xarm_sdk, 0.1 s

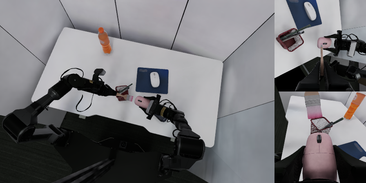R 282 -104 137, 26 84 -47, 96 -20 18, 55. L 266 54 259, 13 -71 -69, -16 -70 70, 5. Camera 51 -123 1105, 28 7 -96, 24 -97 0
right.set_servo_cartesian([282.0, -104.4, 137.2, 159.3, -59.9, 96.6])
right.set_gripper_position(473)
left.set_servo_cartesian([266.2, 53.8, 258.9, 134.6, -11.6, -1.1])
left.set_gripper_position(45)

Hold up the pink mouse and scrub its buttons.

right.set_servo_cartesian([271.4, -100.3, 122.3, 166.0, -60.2, 80.0])
right.set_gripper_position(128)
left.set_servo_cartesian([271.7, 61.7, 263.6, 141.7, -21.5, -15.8])
left.set_gripper_position(0)
